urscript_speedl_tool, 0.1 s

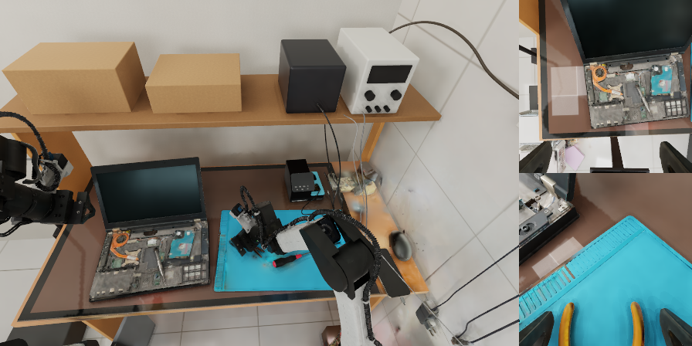R -51 802 500, -58 67 46, 63 1 78, 94. L -429 504 365, -2 88 47, 100 0 3, 94. Camera 822, 1 71 70, 100 -2 0

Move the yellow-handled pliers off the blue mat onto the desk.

speedl(in_tool([-0.009, -0.003, 0.001, 0.00, 0.00, 0.00]), a=5) # right
rq_move(0) # right
speedl(in_tool([0.000, 0.000, 0.000, 0.00, 0.00, 0.00]), a=5) # left
rq_move(0) # left
